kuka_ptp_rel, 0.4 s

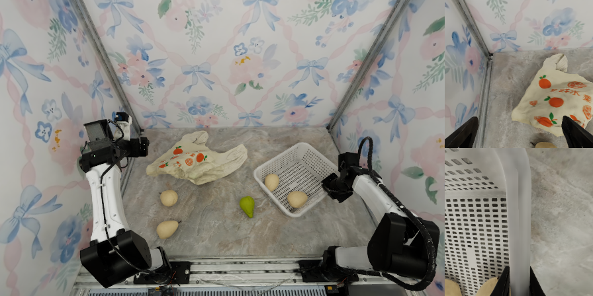R joints -13 79 53 -47 0 46, 278 -369 89, 28 -7 -96, -83 -53 -20, 16. L joints 24 79 84 -44 19 17, 378 408 309, 80 -1 -60, -3 -100 -2, 91. Camera -114 80 865, 64 0 -77, -1 -100 -1

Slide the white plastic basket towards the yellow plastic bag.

R: PTP_REL {A1 1.04, A2 12.33, A3 12.18, A4 0.26, A5 -2.45, A6 -8.89}
R: GRIP(0.0)
